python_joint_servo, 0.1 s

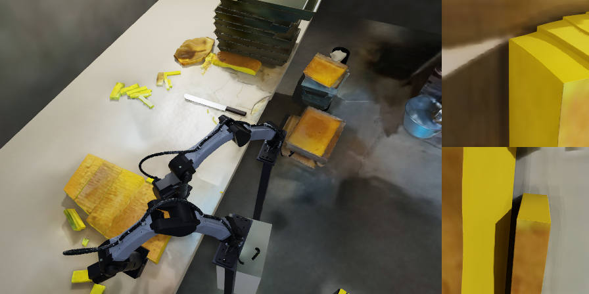R joints 62 145 132 -69 5 66, 257 205 44, 14 8 -99, -6 -99 -9, 22. L joints 43 125 88 -72 14 50, 267 442 25, -6 -39 -92, -6 -92 40, 0. Camera -130 682 1187, 24 -56 -79, -92 -39 0
right.servo_j([1.085, 2.537, 2.302, -1.200, 0.080, 1.147])
right.gripper.move(0.022)
left.servo_j([0.750, 2.179, 1.531, -1.251, 0.251, 0.864])
left.gripper.move(0.000)

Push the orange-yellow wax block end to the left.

right.servo_j([1.099, 2.538, 2.281, -1.269, 0.144, 1.182])
right.gripper.move(0.023)
left.servo_j([0.782, 2.158, 1.583, -1.248, 0.249, 0.891])
